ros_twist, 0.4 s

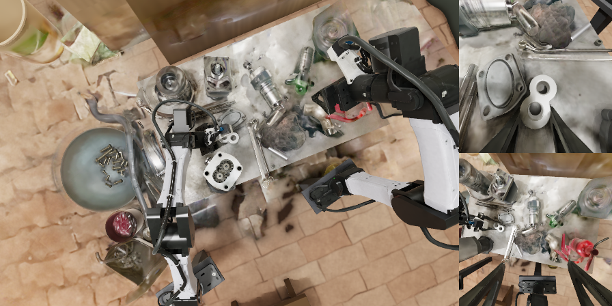R 275 -334 309, 47 6 -88, -4 -100 -9, 92. L 378 -63 19, -23 -69 -69, -95 31 1, 40. Camera 216 14 894, 11 -8 -99, -56 -83 0

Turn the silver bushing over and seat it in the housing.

right_twist: {linear: {x: -0.004, y: 0.183, z: 0.075}, angular: {x: 1.09, y: 0.35, z: -0.46}}
right_gripper: {position: 0.092}
left_twist: {linear: {x: 0.004, y: 0.000, z: 0.032}, angular: {x: 0.01, y: -0.02, z: 0.00}}
left_gripper: {position: 0.000}
